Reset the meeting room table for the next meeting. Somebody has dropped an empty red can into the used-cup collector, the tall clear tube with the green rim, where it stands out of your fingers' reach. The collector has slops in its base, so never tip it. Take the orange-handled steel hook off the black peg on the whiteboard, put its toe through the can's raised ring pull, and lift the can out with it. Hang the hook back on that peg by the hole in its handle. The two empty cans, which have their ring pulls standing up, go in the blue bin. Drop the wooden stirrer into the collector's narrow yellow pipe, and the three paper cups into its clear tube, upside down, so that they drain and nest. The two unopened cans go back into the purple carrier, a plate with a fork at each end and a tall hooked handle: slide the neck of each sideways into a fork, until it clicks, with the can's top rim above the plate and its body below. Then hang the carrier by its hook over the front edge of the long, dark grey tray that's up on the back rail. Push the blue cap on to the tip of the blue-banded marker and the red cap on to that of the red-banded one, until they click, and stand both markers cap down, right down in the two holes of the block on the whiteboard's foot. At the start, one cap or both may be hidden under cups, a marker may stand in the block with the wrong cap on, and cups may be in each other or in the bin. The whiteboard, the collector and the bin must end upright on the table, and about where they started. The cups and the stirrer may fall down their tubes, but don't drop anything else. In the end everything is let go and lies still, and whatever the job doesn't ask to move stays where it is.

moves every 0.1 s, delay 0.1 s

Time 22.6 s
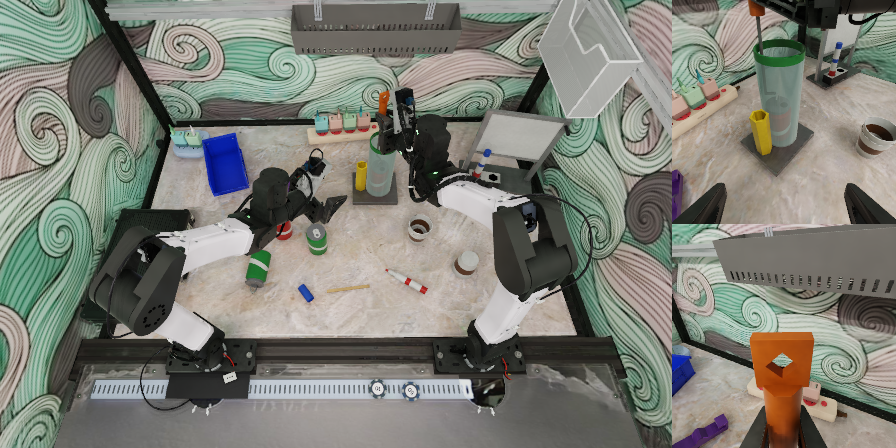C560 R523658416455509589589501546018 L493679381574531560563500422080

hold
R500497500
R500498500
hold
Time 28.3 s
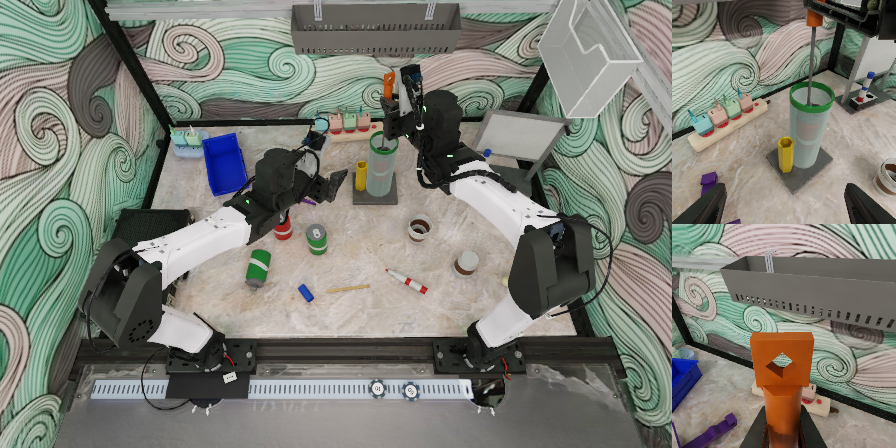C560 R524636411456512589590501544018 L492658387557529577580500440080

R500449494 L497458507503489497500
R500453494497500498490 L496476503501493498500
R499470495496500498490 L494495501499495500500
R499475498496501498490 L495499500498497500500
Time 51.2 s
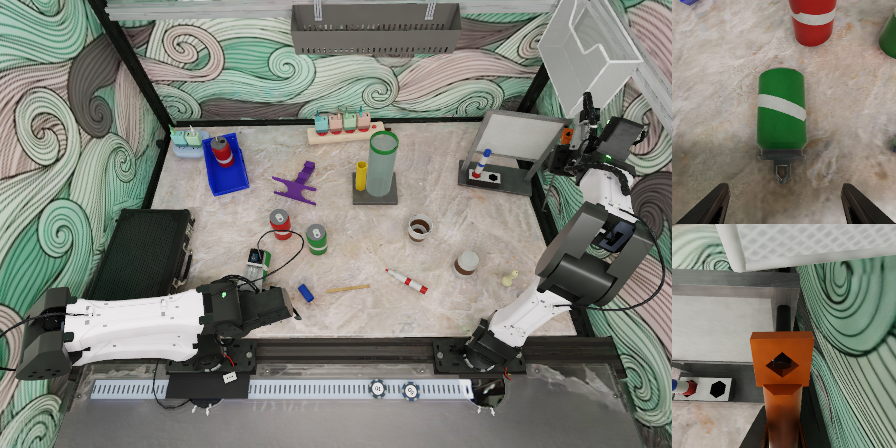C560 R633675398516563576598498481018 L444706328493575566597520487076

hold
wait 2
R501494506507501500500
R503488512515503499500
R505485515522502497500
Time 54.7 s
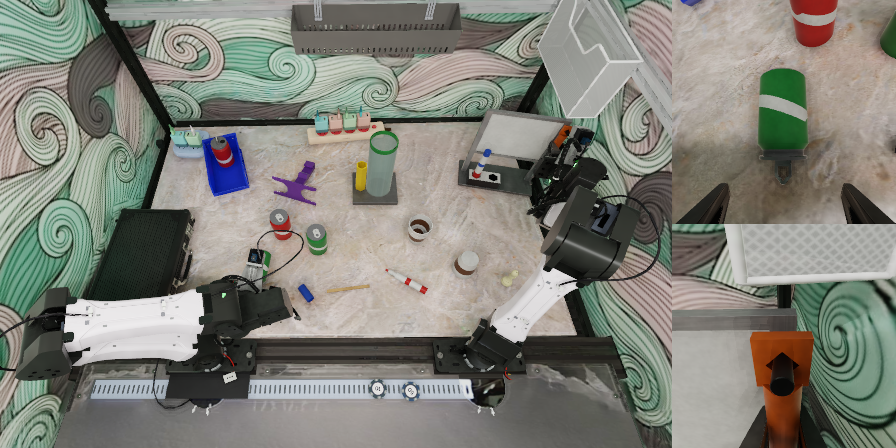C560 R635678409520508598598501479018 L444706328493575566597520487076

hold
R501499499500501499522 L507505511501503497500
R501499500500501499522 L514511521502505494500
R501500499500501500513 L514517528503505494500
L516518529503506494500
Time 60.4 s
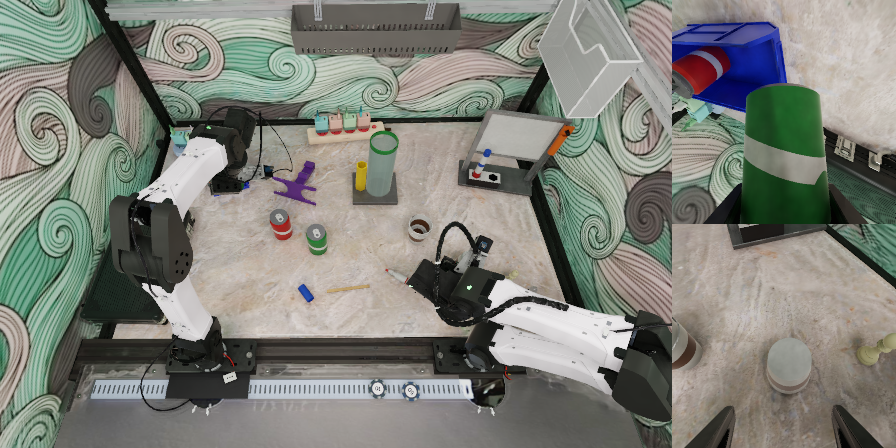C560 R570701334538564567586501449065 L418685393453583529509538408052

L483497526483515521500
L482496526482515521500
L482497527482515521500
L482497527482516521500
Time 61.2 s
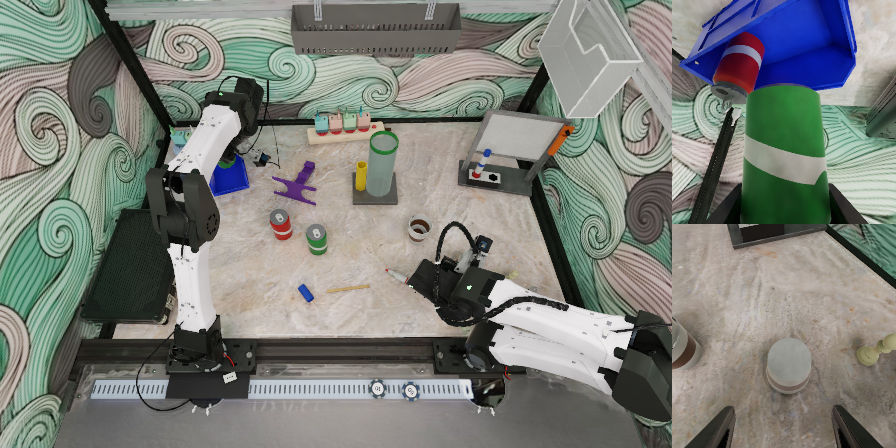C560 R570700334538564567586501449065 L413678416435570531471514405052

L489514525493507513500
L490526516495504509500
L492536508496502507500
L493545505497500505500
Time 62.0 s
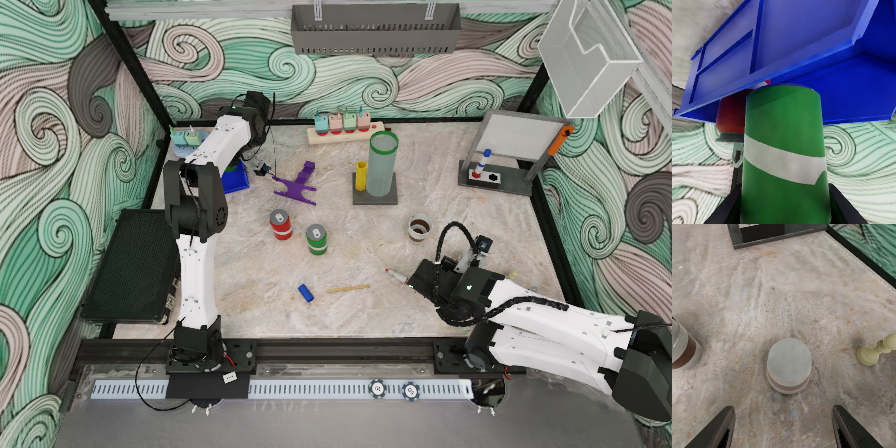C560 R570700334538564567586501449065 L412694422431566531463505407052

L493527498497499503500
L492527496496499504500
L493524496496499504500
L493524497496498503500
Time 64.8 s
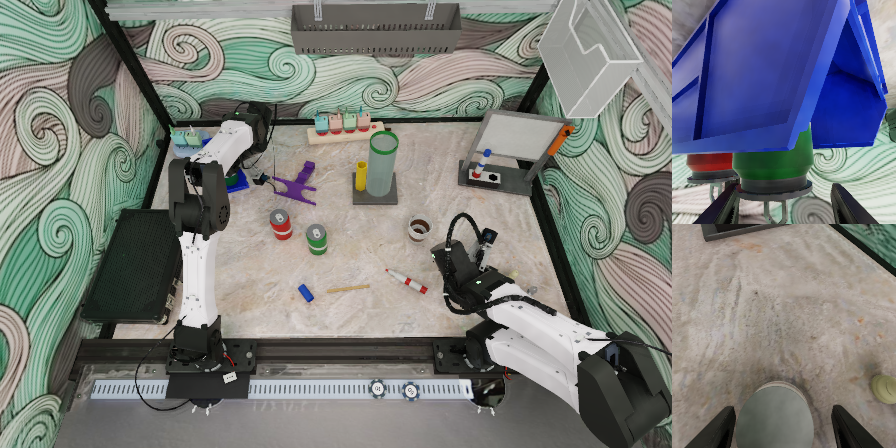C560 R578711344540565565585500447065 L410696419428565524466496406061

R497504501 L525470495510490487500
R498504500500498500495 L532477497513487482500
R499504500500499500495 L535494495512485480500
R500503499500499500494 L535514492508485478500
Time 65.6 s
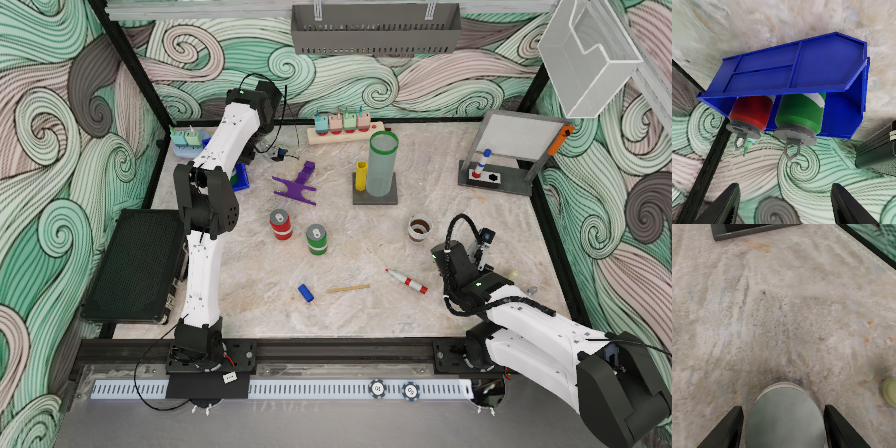C560 R577711344539565566586500449052 L424689418443579524494526404061

R500500500500500500494 L537509499513483476495
R500500499500500500494 L538507498513483476500
R500500499500500500494 L538506496512483476500
R504492493496500498495 L538503496512482475500
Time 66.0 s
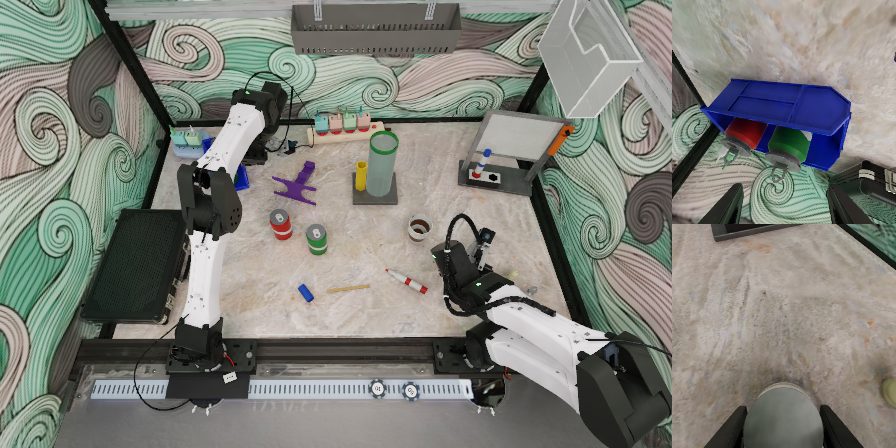C560 R577711344539565566586500449048 L432694416454585523515533407057

R508484486492500495495 L538496498514482475500
R504470491494499497507 L536490499514482476500
R499459499497498499500 L534487500513484477500
R496459502499497500500 L531486501512485479500
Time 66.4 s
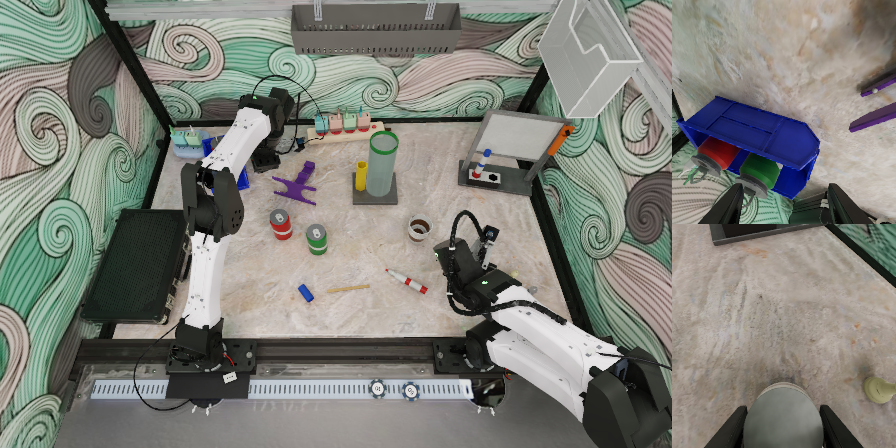C560 R577703343538565565586500450048 L439697415464591523536536414057

R491463507498494499500 L530487500510486480500
R486467511497492499500 L530488500509486481500
R482468516497490499500 L531488500508487481500
R477468521496488499500 L532487501508486481500
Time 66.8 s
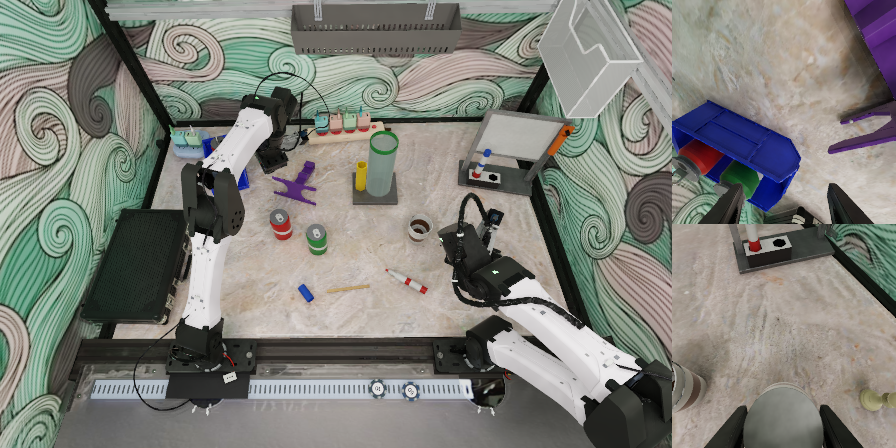C560 R574692347534565568589501455048 L444698414472593523552535422057

R474470524496486499500 L532487501508486480500
R474472524496486499500 L531486502508486480500
R473472524497486500500 L531486503508486480495
R472471525497486500500 L532486502507486480495
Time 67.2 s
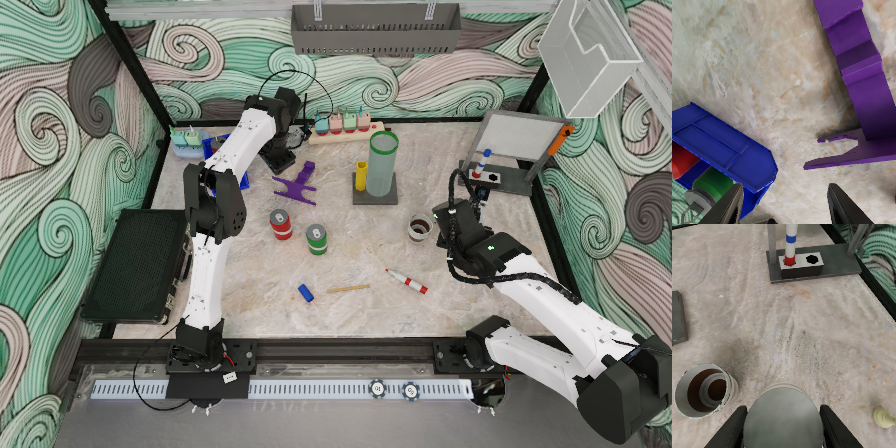C560 R567685355526569568594497466048 L450699414481595523566530431055

R473470525498486501500 L531487502507487481500
R472471525497485500500 L531489501506487481500
R472472525497485500500 L530491501505486481500
R473472524497486500500 L529491501505486481500
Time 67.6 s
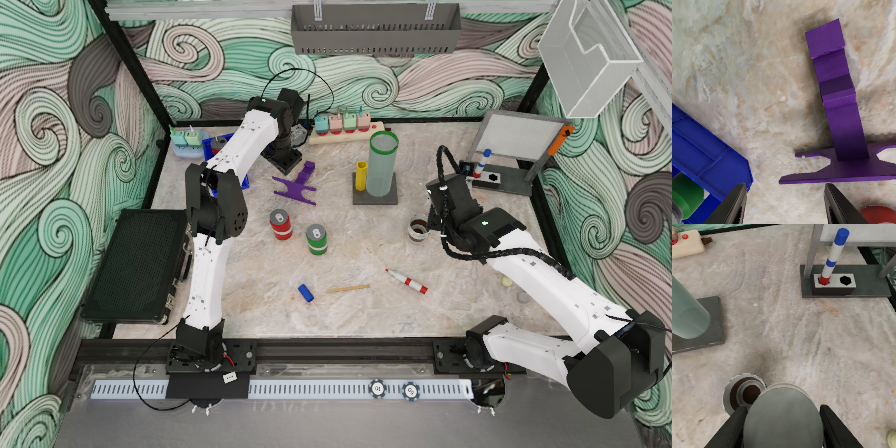C560 R558676364516570569598497480048 L455701413489597522578522441052

R473471524497486500500 L528491503504486481500
R473471524496485500500 L528493503503486480500
R475473523496486500500 L529492504503487481500
R475473523496486500500 L527496502502488482500
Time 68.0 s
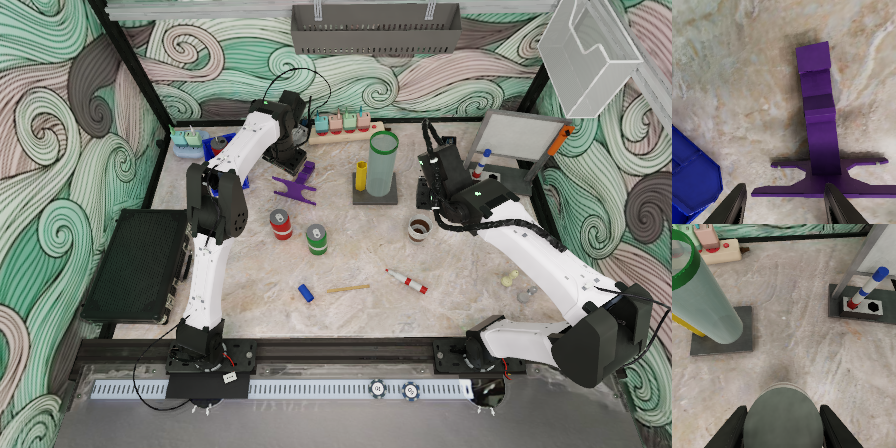C560 R549668373507572569600497493048 L459702413498598522588512454052

R475474522496486500500 L525499501501489484500
R476474522497487500500 L523501499500490485500
R476473522497487500500 L521495502502493488500
R476473522498487501500 L518492503503496491500
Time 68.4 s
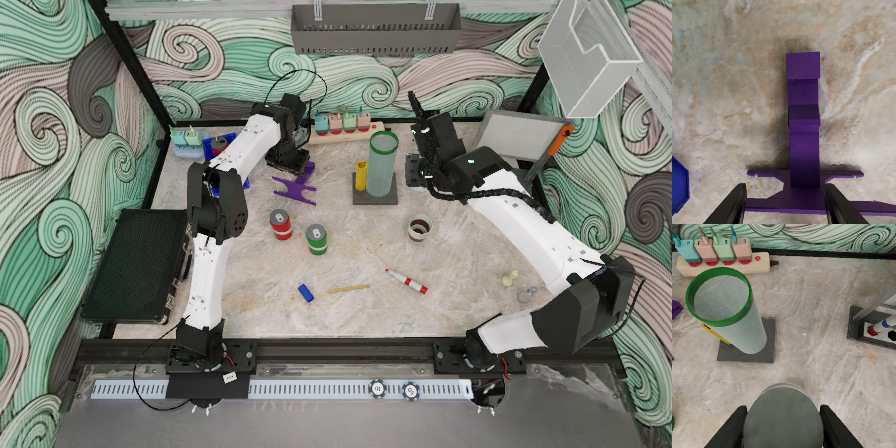C560 R542660381498574567600497506048 L462706412504598519593503463052

R475472524498487501500 L516489504504498492500
R483481516498490501500 L515489503503500493500
R483485519498490500500 L514489502503500494500
R482487523498490500500 L513489502503501494500
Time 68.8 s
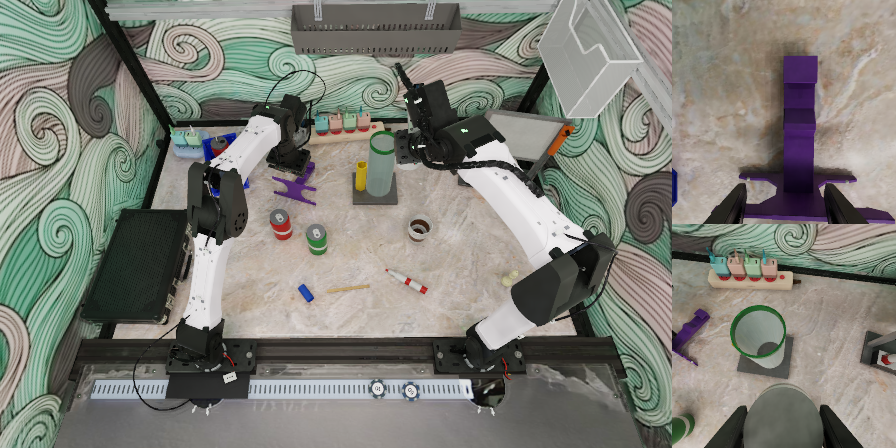C560 R535653389491574566599499516048 L463706412506598520594501465052

R478483532499489501500 L511489503503501495500
R483488523499491501500 L508490503503501496500
R485495523499490501500 L504490502503500498500
R484499526498489501500 L502491502
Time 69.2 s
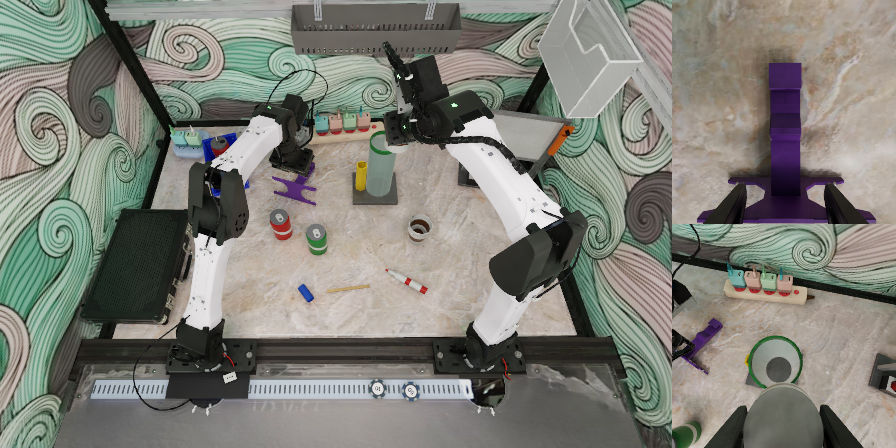C560 R529650398484575565597499524048 L466705412510597521594498465052

R480498535499488501500 L500494501
R484500528499490501500
R489512516499492501500 L499504499
R493518506499493501500 L498504499
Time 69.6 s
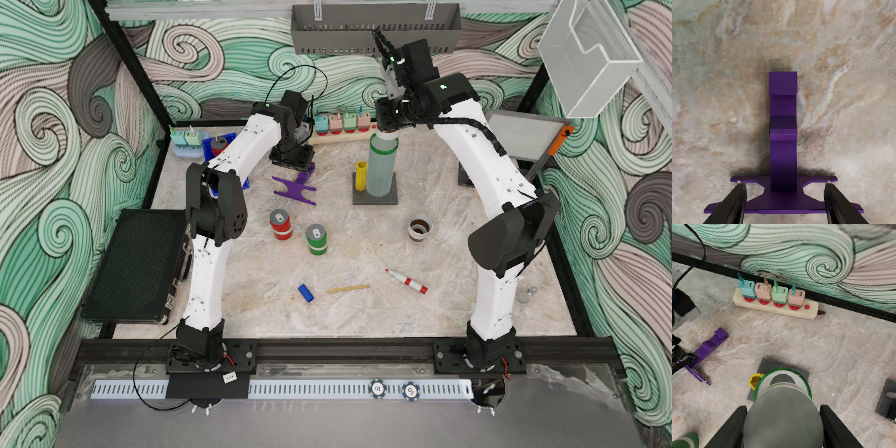C560 R525650408479575563595499531048 L466702413511597524594498465052

R495515505500495501500 L499504499
R496507505502497502500 L499504499
R496498506505498503500 L499504499
R497499505504498503500 L499503500
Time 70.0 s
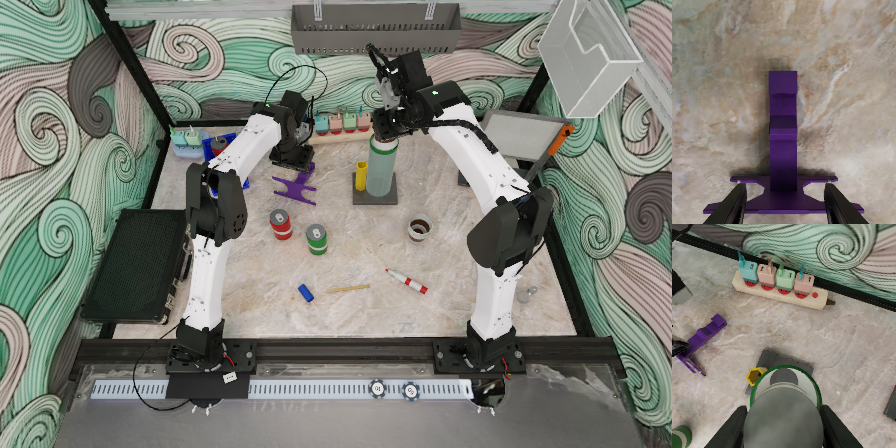C560 R524660408479578559594499535048 L466703413511597523594498465052

R498497503504499503500 L499502500
R496496503503498503500 L499502500
R496495504503499503500
R497492504504499503500
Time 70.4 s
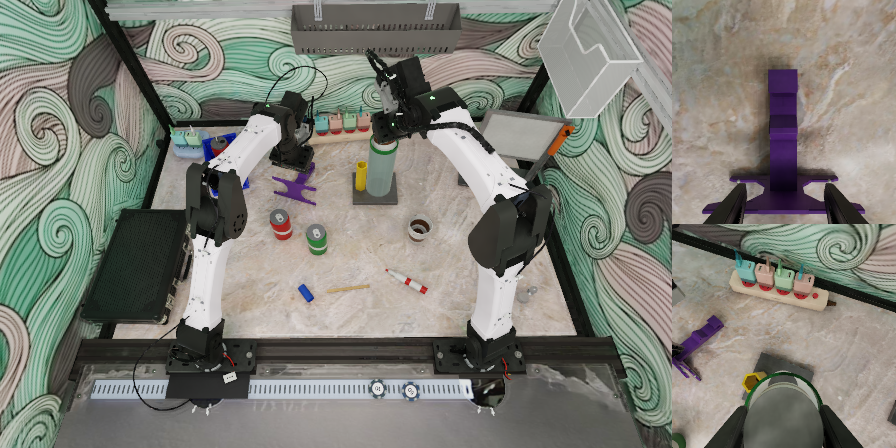C560 R524662410478578559594499535048 L466703413511597523594498465052

R497495503503499503500
R498497501502499502500
R498496499502499502500
R498493500503499502500
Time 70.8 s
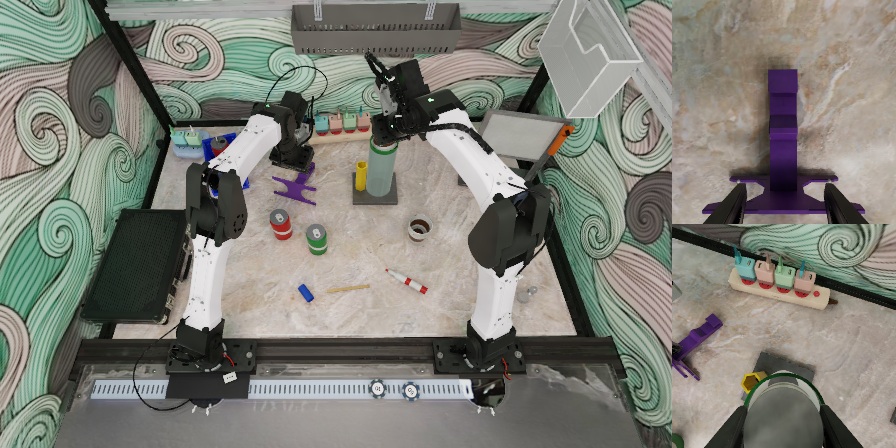C560 R524664410479578559594499535048 L466703413511597523594498465052

R499491501503499503500
R499488501503499503500
R499487500504499503500
R498487500504499503500
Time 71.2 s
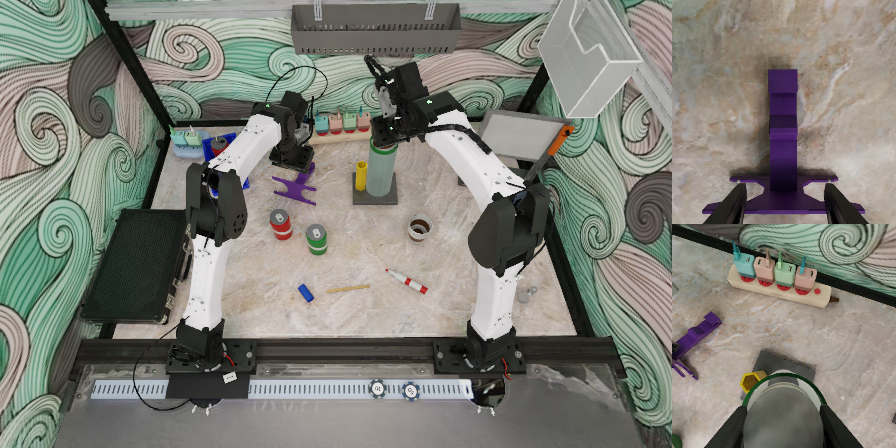C560 R524665410479578558594499535048 L466703413511597523594498465052

R498487500504499503500
R498486500503499503500
R498489500503499502500
R499493500
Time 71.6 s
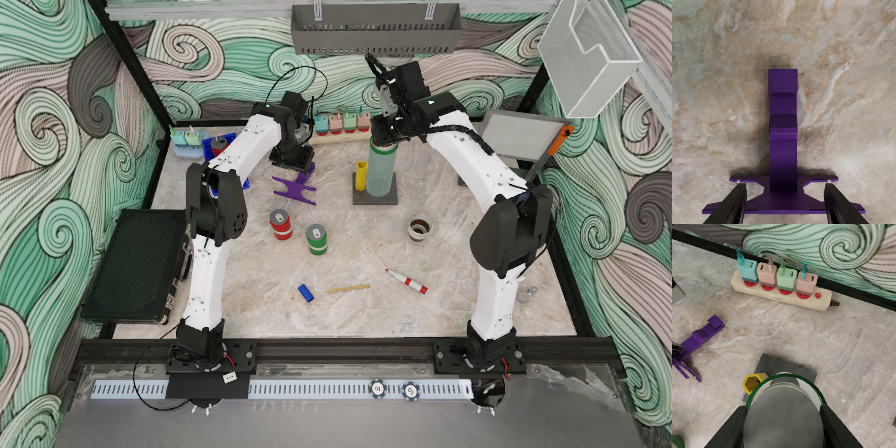C560 R524663410477577560593500536048 L466703413511597523594498465052

R499496500
R500498500
hold
hold
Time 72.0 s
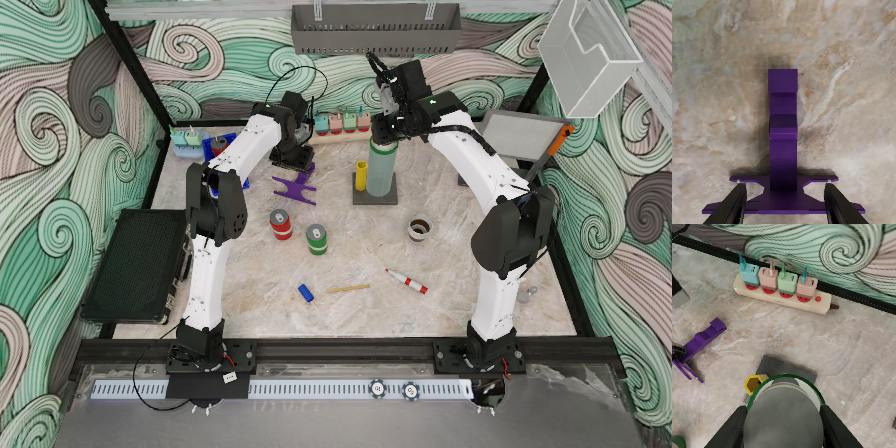C560 R524662410476576561593500536048 L466703413511597523594498465052

R499499500500500500516 L502508507501500499500
R499499500500500500516 L503515513503499499500
R500499501500500500509 L503527516
L503537515
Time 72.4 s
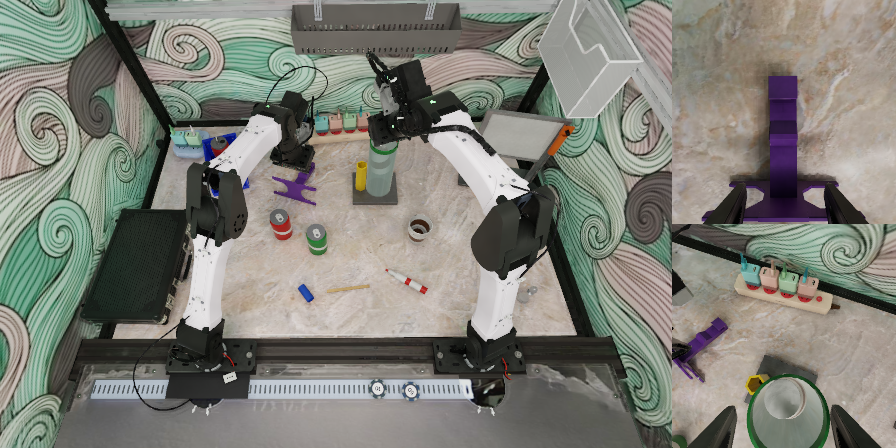C560 R524662410476576560593501536064 L467705415512596526594498465052

R504495493498500499500 L502542510499499500500
R505492487497500498500 L501539507498499501500
R507492483495500498500 L500529505
R506489484497500498500 L500517505
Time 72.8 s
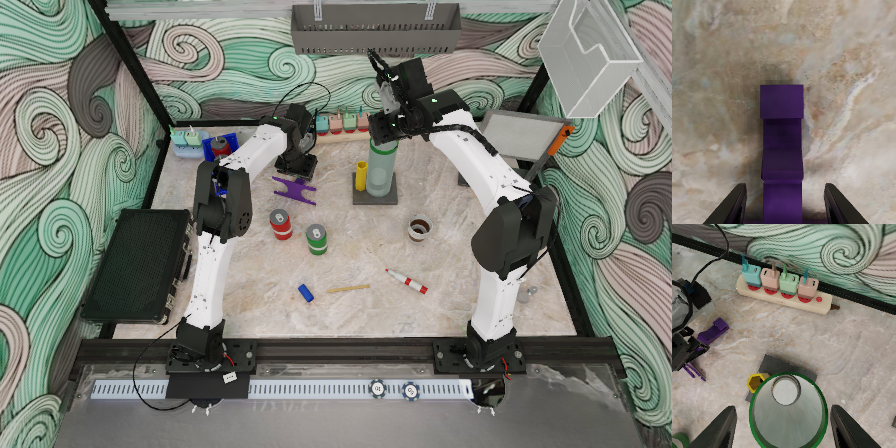C560 R524660408476576560593501537064 L468717416511597523594498465052

R506490487 L499509504
R504491490 L499505504
R504494492498501499500 L499505502
R504496493 L499505501
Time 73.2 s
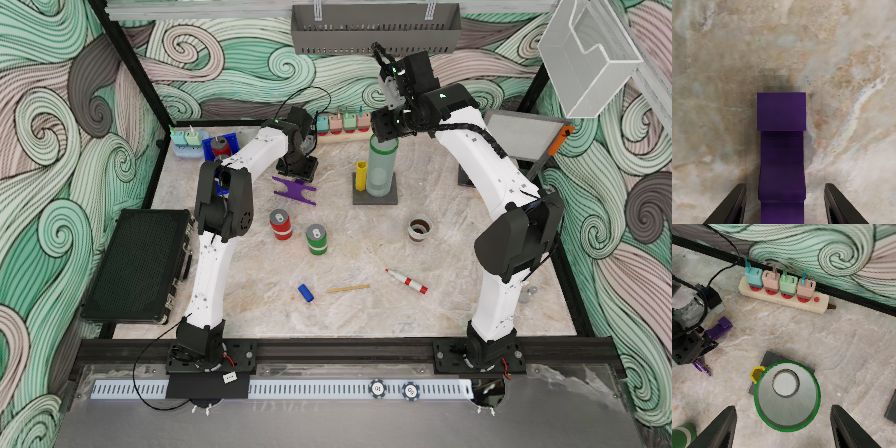C560 R525654406475575561593501537064 L468718417511596524594498465052

R504499492498501499500 L499504500
R503498493 L499503499
R503495493
R503497494 L499498500
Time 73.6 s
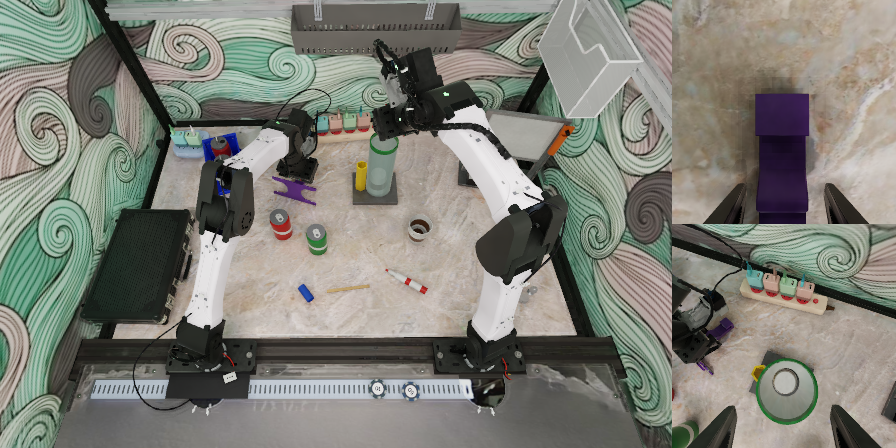C560 R526653405475575561593501537064 L468719417511597524594498465052

R502500495
R502504495
R502505496
R502504496
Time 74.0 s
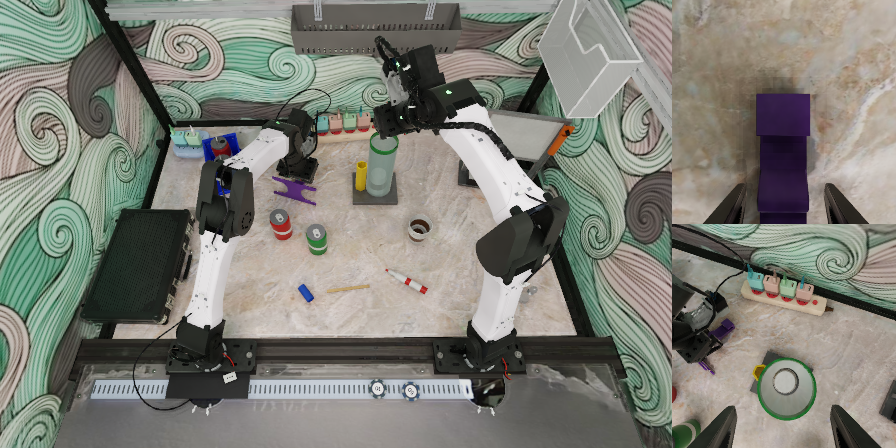C560 R526651405475575561593501537064 L468719417511597524594498465052

R502504497
R501503497
R500503498
R500503499
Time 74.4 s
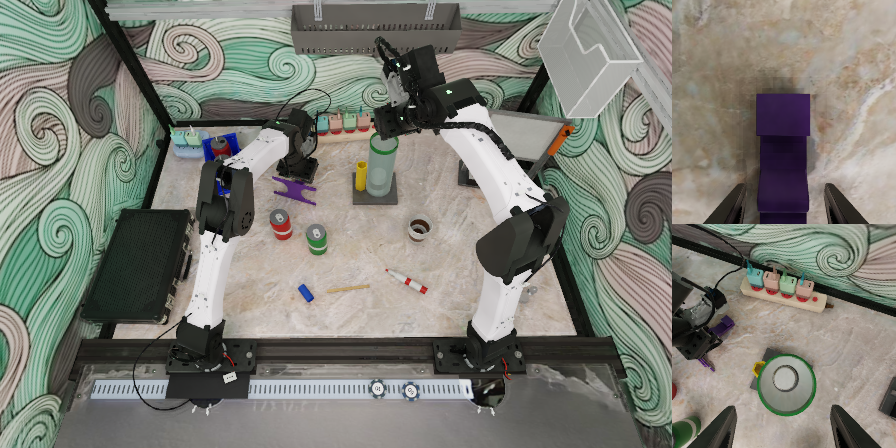C560 R526651404476576560593501537064 L468719417511597524594498465052

R499502500
hold
hold
hold
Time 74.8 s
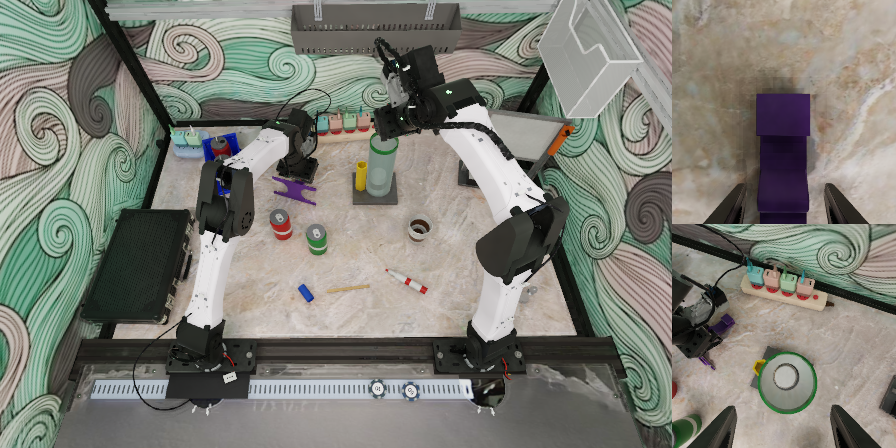C560 R526652403476576560593501537064 L468719417511597524594498465052

hold
hold
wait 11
R498501495499499507500 L500498500499500500460
R496501489497498515500 L501498500499500500460
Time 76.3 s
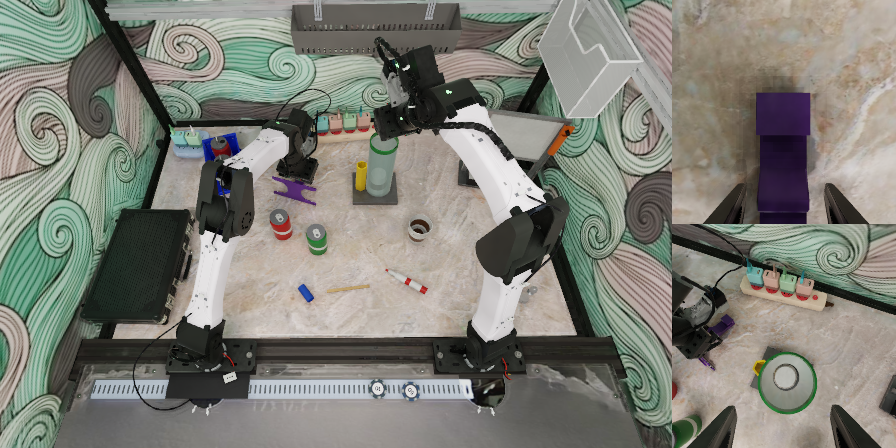C560 R526652403476576560593501536064 L468719417510597523594498465032

R497502480494498522500 L501498501500500500468
R499495473494498526500 L502498503500500499473
R500487471495498529500 L502498504501500499472
R498485470495497530500 L502499504501500499472
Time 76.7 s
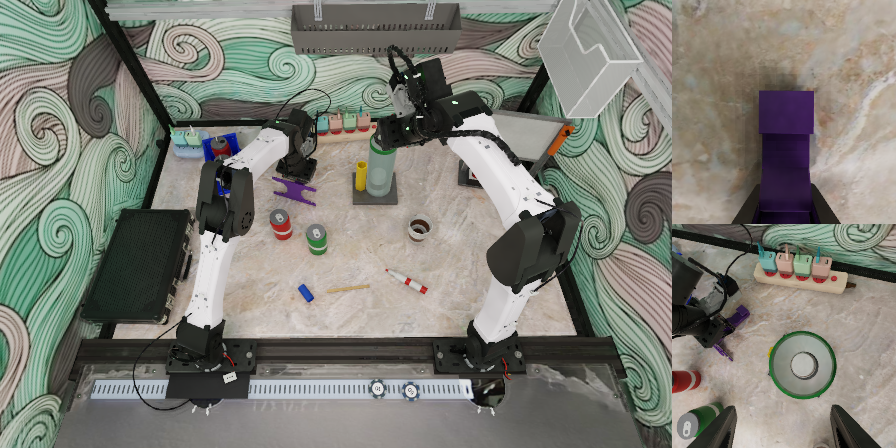C560 R527657396462576552591522534064 L467719416510597522594498465028

R496488470494497530500 L504489497498500497490
R496492470493496530500 L506478490495500496490
R496494472493496528500 L514467487494500490490
R497492473495496526500 L521463485494500486490
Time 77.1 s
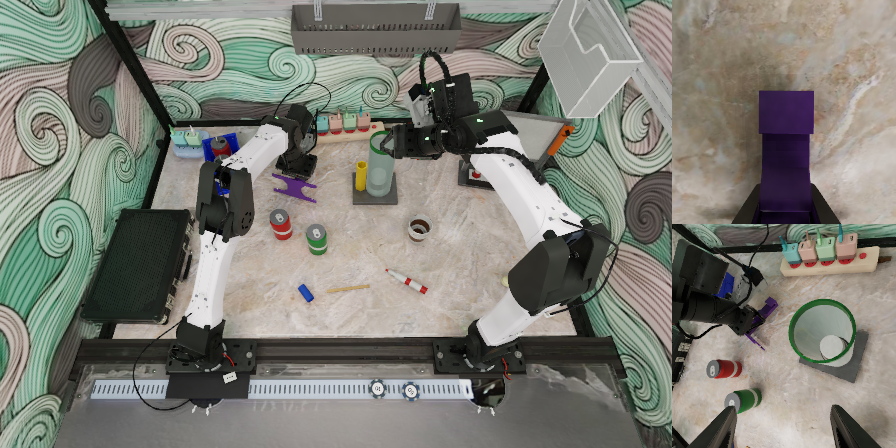C560 R528657387443568546582548530064 L469713416513597522594495466028

R496490478497497522500 L522467484495500485490
R497490476497497522500 L526465480494500482490
R498490475496497524500 L530460477494500478490
R499491479497497520500 L526462482496500481490
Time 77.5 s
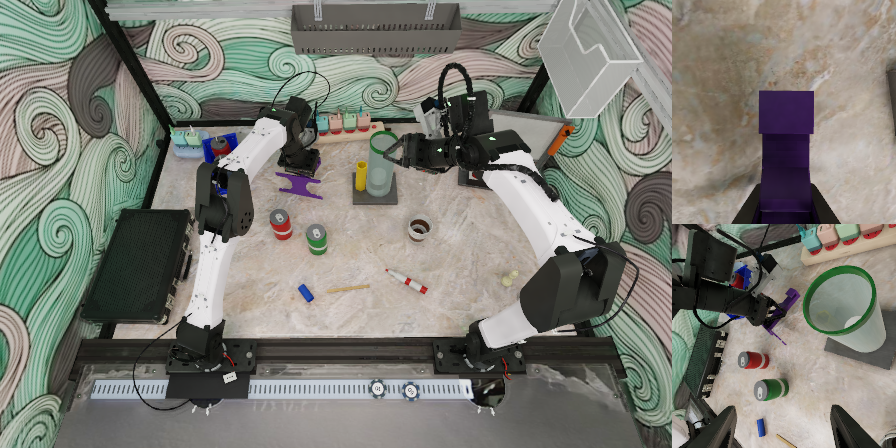C560 R529658382433560543573563527064 L473709413524596516593482467028

R499491479497497520495 L529459481497500479490
R499491478497496522495 L532461477495500478490
R500493480497496519500 L528469479495501481490
R500492478497497520500 L531467479496501479490
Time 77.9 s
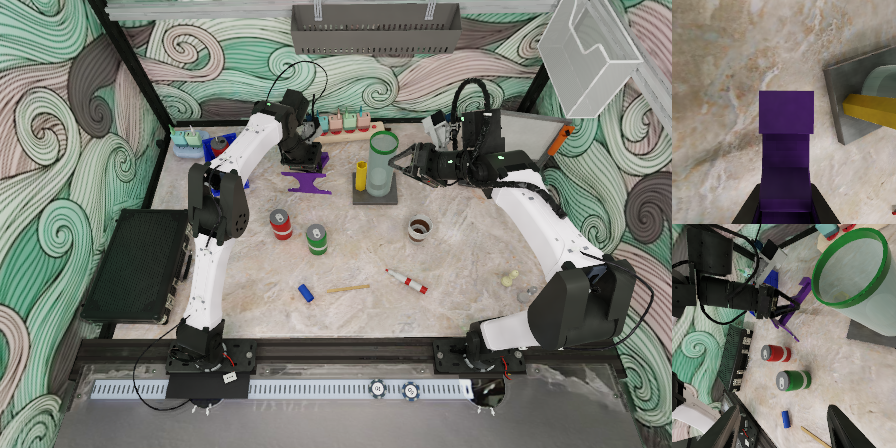C560 R530660375422549539559578520059 L481699407542590512588463470028

R498490477498497522500 L533464478496501477490
R498492479499497518500 L527468482497501480490
R499490479499497520500 L530463482498501478490
R498489479499497522500 L532460479498501475490
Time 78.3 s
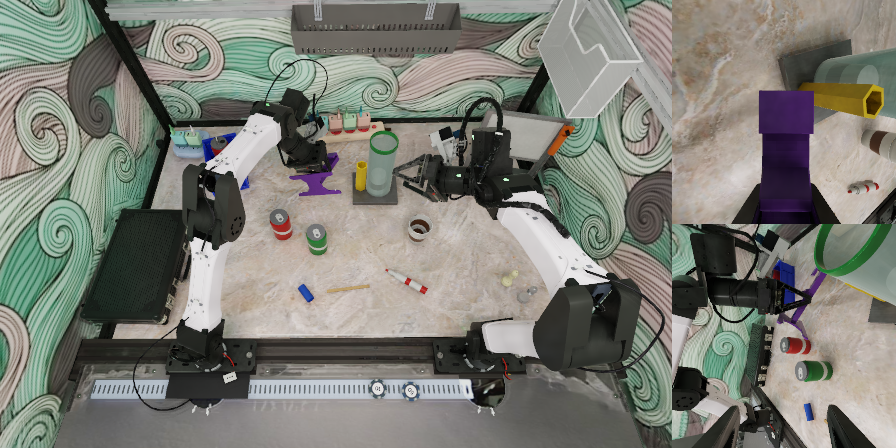C560 R530660370415537538545588516059 L488693402555583508581449473028

R499492481499497518500 L526467481498502479490
R498490479499497519500 L529463479498502477490
R497487478500497521500 L531461478498502474490
R498492470499496524500 L531460469496502471490
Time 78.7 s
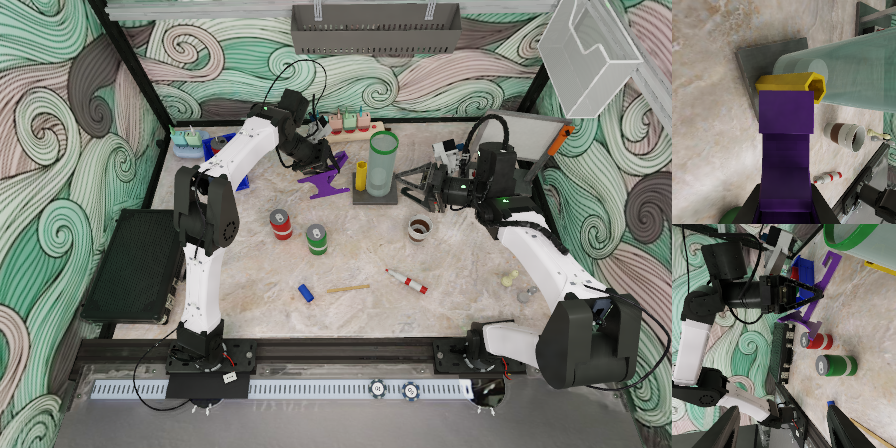C560 R530661364410523537528595510059 L494687396568573504572434477028

R497490468500496526500 L532456466497502469490
R497498470498496522500 L530454469498502470490
R497506471496496517500 L528455473500503471490
R498510474496496513500 L525458478501503473490
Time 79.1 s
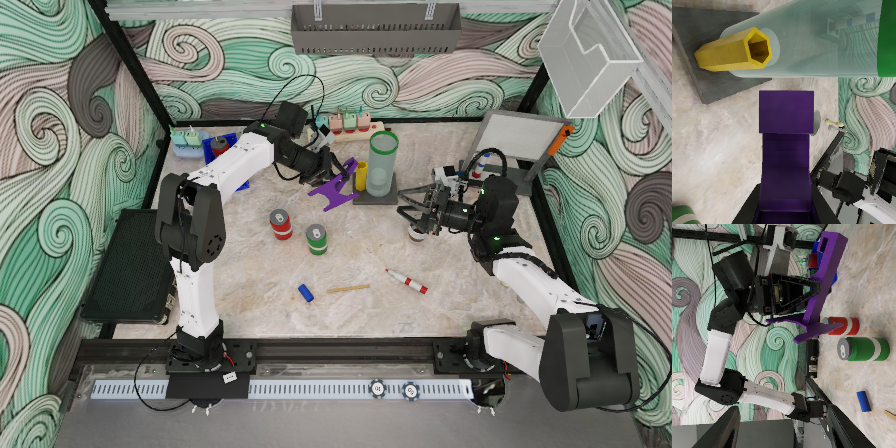C560 R529667356407507536507600500059 L501680385583556501555418484028

R498504480499497509500 L522460473500503472490
R498496487502497505500 L521459466499503471490
R499492492504497503500 L517462473501503476490
R499495493504498501500 L517457471503503475490
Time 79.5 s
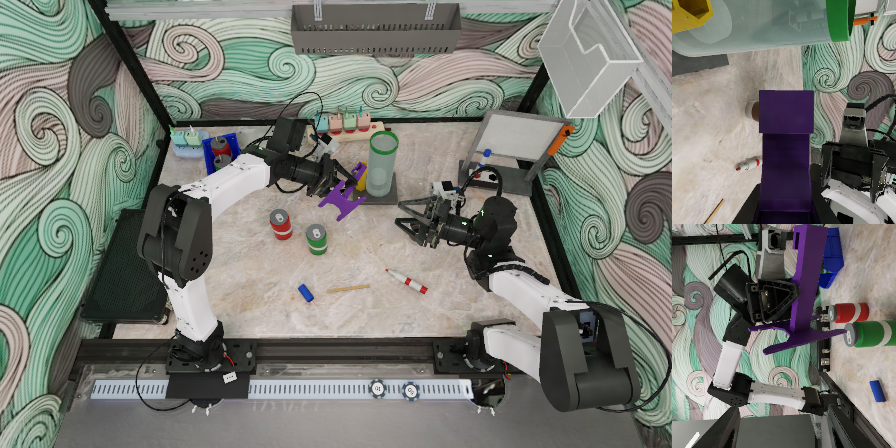C560 R529669353406502535500600496059 L506677376592539499539408491028

R500498494504498501500 L516455470503503473490
R500499494503498500500 L512462470503503477490
R500500494503498500500 L512461467503504476490
R500501496 L510459467504503475490
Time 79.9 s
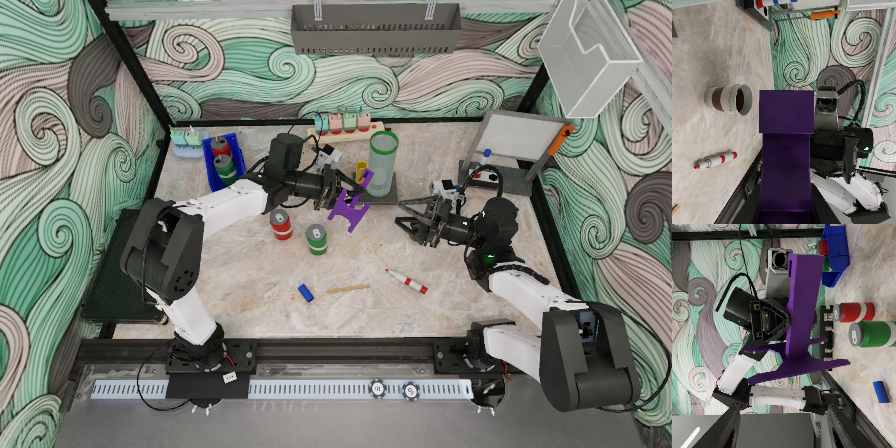C560 R528668352406500533500600498059 L510671368598522500522403494028

R500501497 L507463466503503477490
L506469469503504481490
L505474475504504485490
L502481478504503488490
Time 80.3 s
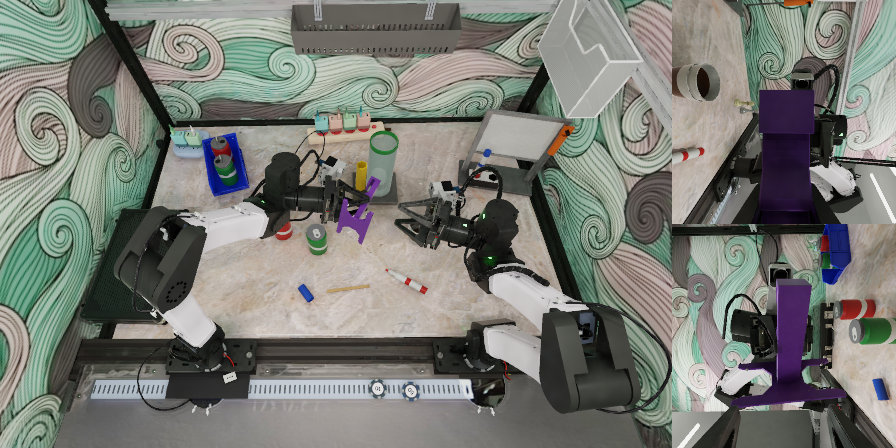C560 R528668351405500532500600499059 L513669359600508498508400499028

L501485480504503490490
L500487482504502492490
L500487485504502492490
L500488486504501493490
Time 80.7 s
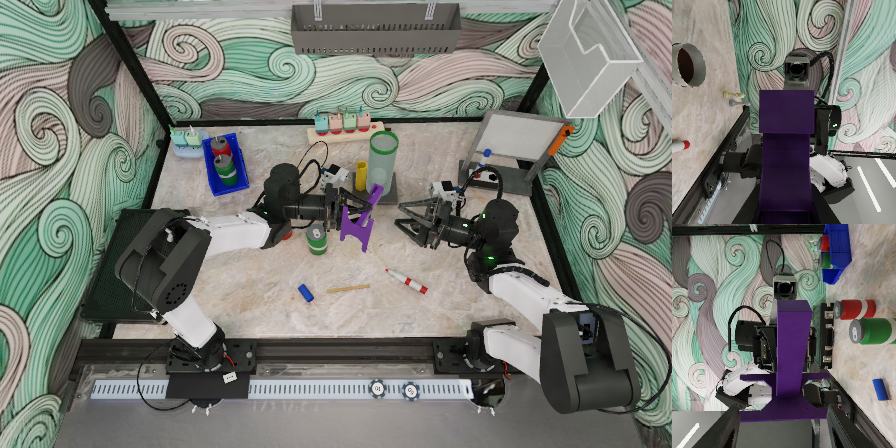C560 R528668351405500532500600499059 L514669355600504495504400502028

L499489487504501494490
L499491487504501494490
L499491488504501494490
L499490491505501495490
